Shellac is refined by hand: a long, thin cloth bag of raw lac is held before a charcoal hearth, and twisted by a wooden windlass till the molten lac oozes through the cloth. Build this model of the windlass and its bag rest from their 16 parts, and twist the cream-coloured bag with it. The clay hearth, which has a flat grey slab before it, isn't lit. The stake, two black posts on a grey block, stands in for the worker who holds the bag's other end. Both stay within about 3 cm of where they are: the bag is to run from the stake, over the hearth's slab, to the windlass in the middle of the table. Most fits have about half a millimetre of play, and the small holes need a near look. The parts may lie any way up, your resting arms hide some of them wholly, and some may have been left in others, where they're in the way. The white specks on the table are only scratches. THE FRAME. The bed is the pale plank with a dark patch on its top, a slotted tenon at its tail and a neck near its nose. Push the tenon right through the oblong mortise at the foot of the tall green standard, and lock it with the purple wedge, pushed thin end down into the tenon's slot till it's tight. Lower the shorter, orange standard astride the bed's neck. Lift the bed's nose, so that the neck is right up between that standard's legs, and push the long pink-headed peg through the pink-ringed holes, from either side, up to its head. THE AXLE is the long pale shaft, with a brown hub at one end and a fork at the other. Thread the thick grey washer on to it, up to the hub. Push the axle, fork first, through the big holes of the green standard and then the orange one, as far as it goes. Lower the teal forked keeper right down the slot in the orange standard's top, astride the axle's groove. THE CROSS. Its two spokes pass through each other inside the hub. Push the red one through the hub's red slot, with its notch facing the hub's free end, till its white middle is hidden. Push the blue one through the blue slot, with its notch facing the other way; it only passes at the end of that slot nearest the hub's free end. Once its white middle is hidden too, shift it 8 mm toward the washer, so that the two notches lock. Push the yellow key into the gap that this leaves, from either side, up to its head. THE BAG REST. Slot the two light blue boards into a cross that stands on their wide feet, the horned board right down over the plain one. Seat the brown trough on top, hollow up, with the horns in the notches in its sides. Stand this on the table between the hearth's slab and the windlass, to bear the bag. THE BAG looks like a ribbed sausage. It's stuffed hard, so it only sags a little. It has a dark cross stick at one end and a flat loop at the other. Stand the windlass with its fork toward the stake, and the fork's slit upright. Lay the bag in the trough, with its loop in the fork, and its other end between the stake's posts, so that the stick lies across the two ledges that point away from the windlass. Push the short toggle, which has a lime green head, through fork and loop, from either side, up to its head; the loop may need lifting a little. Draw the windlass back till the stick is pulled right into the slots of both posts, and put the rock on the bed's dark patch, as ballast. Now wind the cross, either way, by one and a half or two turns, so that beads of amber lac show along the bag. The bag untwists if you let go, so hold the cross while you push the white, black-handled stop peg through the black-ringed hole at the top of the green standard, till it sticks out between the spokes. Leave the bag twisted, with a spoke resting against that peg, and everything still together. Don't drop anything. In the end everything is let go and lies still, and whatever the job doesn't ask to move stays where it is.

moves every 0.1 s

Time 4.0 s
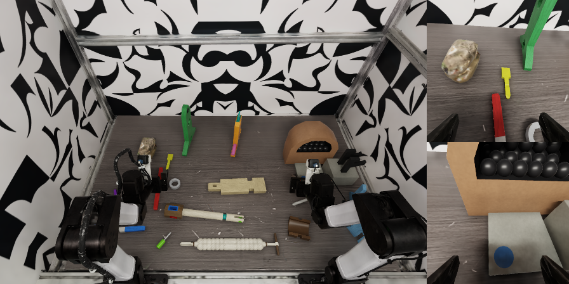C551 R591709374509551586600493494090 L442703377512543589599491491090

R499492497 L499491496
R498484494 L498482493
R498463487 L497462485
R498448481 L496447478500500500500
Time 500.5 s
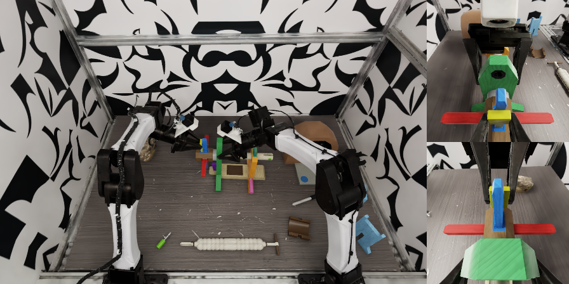C551 R504679385414551503504500600064 L488672384591540496495499400021

L500497499
L500497499
L500497499
L500497499
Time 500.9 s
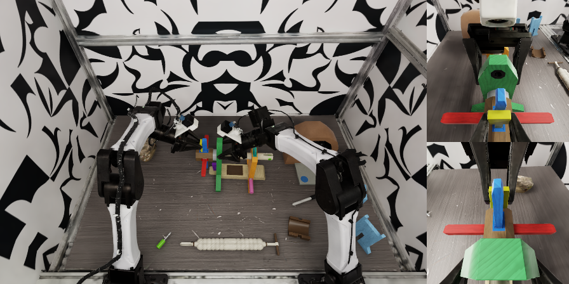C551 R504679385414551503504500600064 L488672383591540496495500400021

L500497499
L500497500
L500497500
L500497500
L500498500
hold
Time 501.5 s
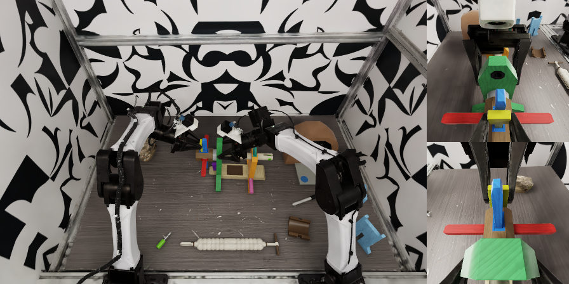C551 R504679385414551503504500600064 L488671383591540496495501400021

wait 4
L500501500
L500503500
L500505500
L500508501
L500510501
L500513500
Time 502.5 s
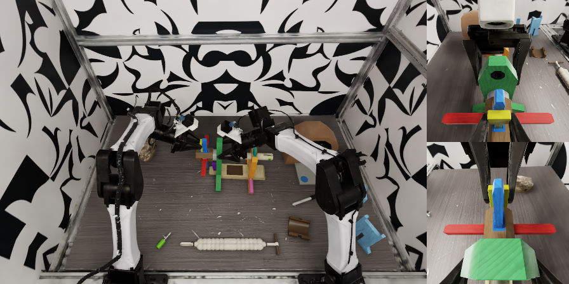C551 R504679385414551503504500600064 L488672383591540496495501400021

L500514500
L500515501
L500516501
L500518501
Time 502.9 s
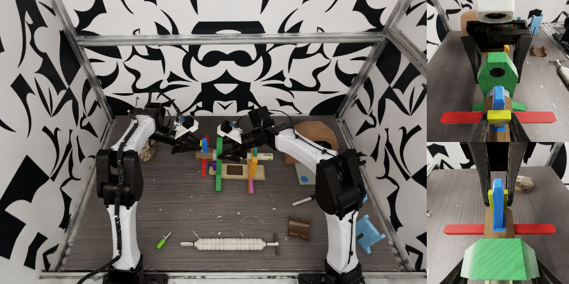C551 R504679385414551503504500600064 L488673383591540497495502400021

L499518501
L499518501
L499517501498500501490
L499518501498500502490
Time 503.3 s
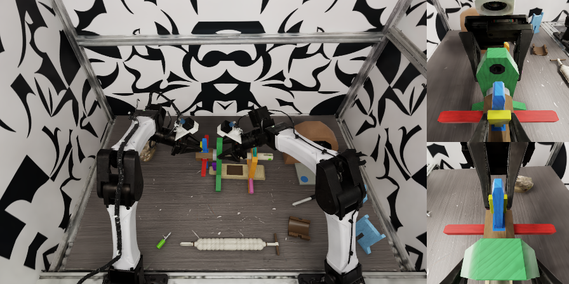C551 R504679385414551503504500600064 L488675383591540497495502400021

L498518501498500503490
L498520501497500503490
L498520501497500503490
L498520501498500503490
L498519501497500503490
L498519501497500503490
L498519501497500503490
L498519501497500503490
L498518501497500503490
L498517501497500502490
